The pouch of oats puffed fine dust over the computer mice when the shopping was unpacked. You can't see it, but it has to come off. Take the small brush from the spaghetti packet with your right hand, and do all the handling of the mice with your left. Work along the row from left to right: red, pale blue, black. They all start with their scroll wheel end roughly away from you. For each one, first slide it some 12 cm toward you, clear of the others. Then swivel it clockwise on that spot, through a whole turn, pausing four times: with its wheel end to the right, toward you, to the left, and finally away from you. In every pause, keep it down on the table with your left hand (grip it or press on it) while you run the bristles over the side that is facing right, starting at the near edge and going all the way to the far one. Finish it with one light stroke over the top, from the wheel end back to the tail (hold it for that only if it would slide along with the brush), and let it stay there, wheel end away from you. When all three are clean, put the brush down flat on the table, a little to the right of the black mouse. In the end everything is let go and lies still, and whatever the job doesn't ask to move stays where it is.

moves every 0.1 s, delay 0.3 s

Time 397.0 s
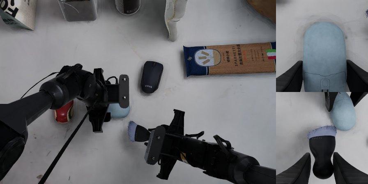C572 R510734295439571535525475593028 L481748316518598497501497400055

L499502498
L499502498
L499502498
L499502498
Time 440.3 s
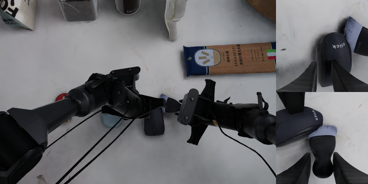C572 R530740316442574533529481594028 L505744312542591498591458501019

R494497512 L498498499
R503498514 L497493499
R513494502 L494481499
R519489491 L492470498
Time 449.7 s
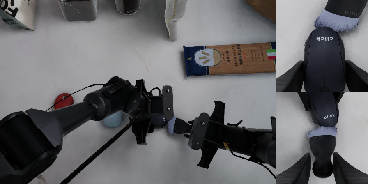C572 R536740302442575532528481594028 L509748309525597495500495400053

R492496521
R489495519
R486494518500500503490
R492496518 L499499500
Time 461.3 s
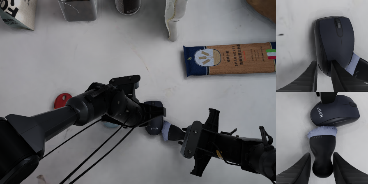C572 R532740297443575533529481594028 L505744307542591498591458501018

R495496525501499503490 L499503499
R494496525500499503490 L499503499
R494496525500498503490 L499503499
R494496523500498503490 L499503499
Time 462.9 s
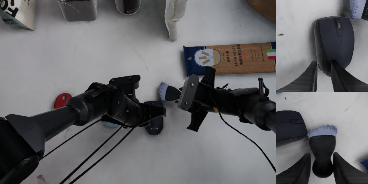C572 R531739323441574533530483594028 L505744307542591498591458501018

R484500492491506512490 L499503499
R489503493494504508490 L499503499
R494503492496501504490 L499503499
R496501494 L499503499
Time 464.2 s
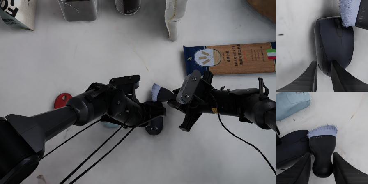C572 R526737321433568530542502591028 L505744307542591498591458501018

L499503499
R500504498 L499503499
R500508496 L499503499
R501504490 L499503499
R501497486 L499503499
R501494481 L499503499
R500492476 L499503499
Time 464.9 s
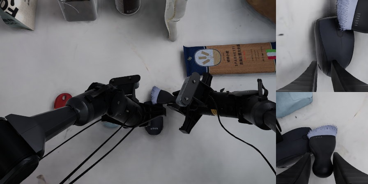C572 R526739320432568529541502591028 L505744307542591498591458501018

R500493473 L499503499
R501495471 L499503499
R502496471 L499503499
R503497472 L499503499
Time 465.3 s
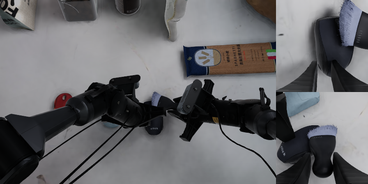C572 R526737314432567530542502591028 L505744307542591498591458501018

R503499473 L499503499
R504502474 L499503499
R505505476 L499503499
R506506478 L499503499
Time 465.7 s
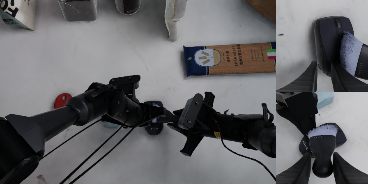C572 R525734305431566529541503591028 L505744307542591498591458501018

R506508481500502497490 L499503499
R507511483500503497490 L499503499
R507513485501503497490 L499503499
R508515486501503497490 L499503499
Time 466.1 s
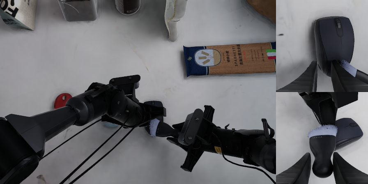C572 R524734296430566528539503592028 L505744307542591498591458501018

R510505488500503497490 L499500499
R511496489499503497490 L498498499
R513494500499503500490 L495486498
R515496508501502502490 L492473498
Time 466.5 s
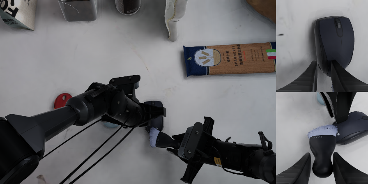C572 R525736290430566528539501592028 L505744307542591498591458501018

R523501522505501507490 L489470497
R528504530507500511490 L489467498
R533510536509499514490 L479467496503500498500
R534513540511498515490 L469466492503500498500
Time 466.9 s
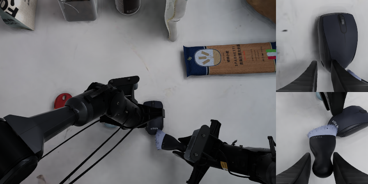C572 R529736290430565530541502591028 L503743305540592496592460501018

R532514540511498514490 L459464489503500498521
R529514536511499513490 L455463487503501498521
R520513524508499509490 L462467489503502498531
R512511514505499505490 L470471491503502498522
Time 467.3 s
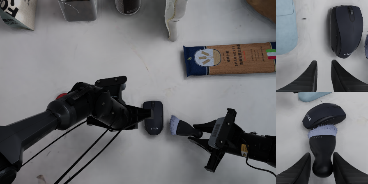C572 R540741300422552534541502591028 L494737302539592496592461503023

R506510507503500502490 L484477496503502498511
R503510505 L493482499504501498500
R503507504 L499485502504501498500
R504505505 L500487503504501498500
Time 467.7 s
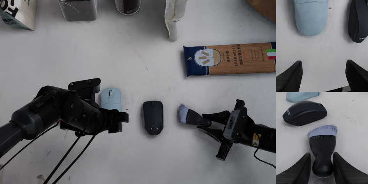C572 R545746307417542536540500592028 L481730299539592495592461503059

R504503506501501500508 L501487504504501498500
R505502506 L501486504504501498500
R506492505500502498524 L501489504503501498500
R506482504499502497524 L501492503
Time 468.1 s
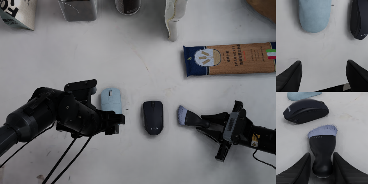C572 R545748307416540536539500592028 L480729298540592495592461503060

R509467501498501495513 L502495503
R511457497497501494500 L502497502
R510463494496501495500 L501498501
R508473492495501496500
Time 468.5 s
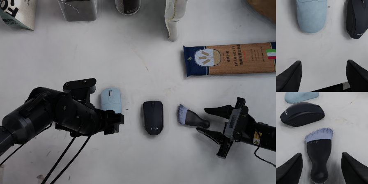C572 R546744309417541537540497592051 L480727298541591497591459501060

R506487494496501497500
R505496496497501498500
R504500498
R504501499
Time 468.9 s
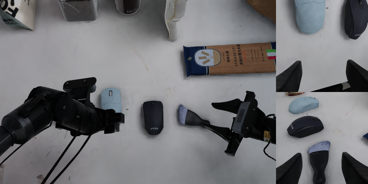C572 R548731308418545536539497592051 L481726298541591498591459500060

R504501499
R504501499
R503500500
hold
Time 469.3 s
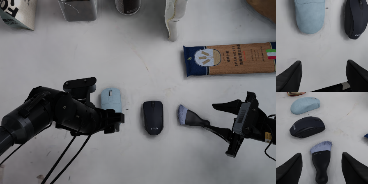C572 R548731307419545536539498592051 L481726298541591498591459500060

hold
hold
hold
hold
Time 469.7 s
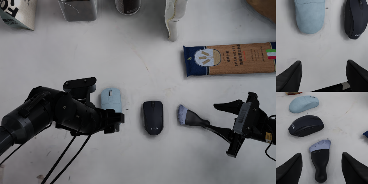C572 R549731307419547537541498591051 L481726298541591498591459500060

hold
hold
hold
hold
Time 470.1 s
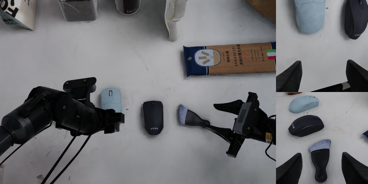C572 R549731307420547537541498591051 L481726298541591498591459500060

hold
hold
hold
hold
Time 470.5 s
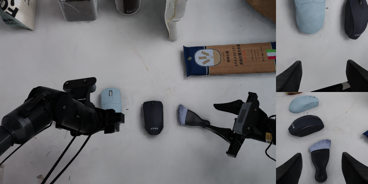C572 R549731307420547537541498591051 L481726298541591498591459500060

hold
hold
hold
hold
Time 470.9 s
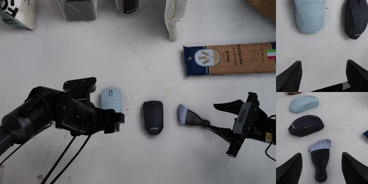C572 R549731307420547537541498591051 L481726298541591498591459500060

done
